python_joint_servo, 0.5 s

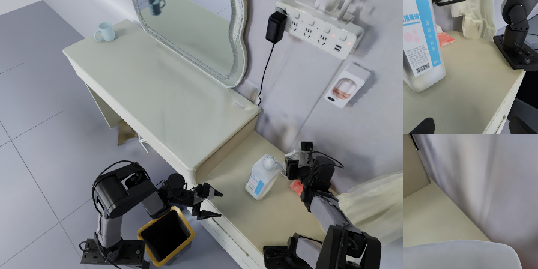R joints -15 67 21 14 -16 -11, 334 -345 109, 86 6 -51, 7 -100 0, 56. L joints -50 112 26 71 45 10, 157 -53 74, -11 -97 -20, -99 11 1, 72. Camera -117 -2 932, 56 2 -83, 3 -100 0
right.servo_j([-0.265, 1.167, 0.375, 0.244, -0.276, -0.185])
right.gripper.move(0.056)
left.servo_j([-0.864, 1.956, 0.449, 1.244, 0.793, 0.175])
left.gripper.move(0.072)

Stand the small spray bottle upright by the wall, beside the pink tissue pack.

right.servo_j([-0.353, 0.829, 0.402, -0.146, -0.351, -0.229])
right.gripper.move(0.057)
